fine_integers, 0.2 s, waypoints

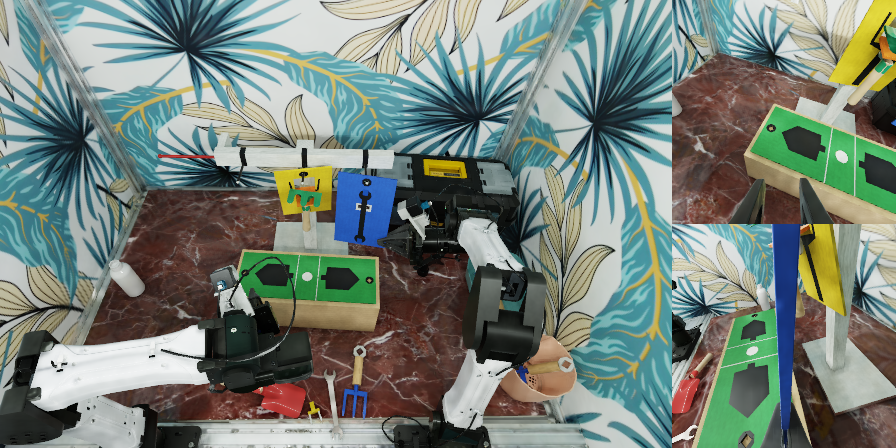R 378 -187 220, 15 96 -22, 96 -19 -19, 3. L 207 93 276, 88 20 -42, 29 -95 15, 28. Camera -108 -64 896, 62 -2 -78, 0 -100 2
37793,-18689,22042,-15810,-11108,-10675,350,20660,9264,27580,-25724,-5123,-16697,2761

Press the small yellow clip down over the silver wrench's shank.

39891,-18740,21964,-15768,-11554,-11071,0,20670,9228,27577,-25662,-4999,-16762,2844
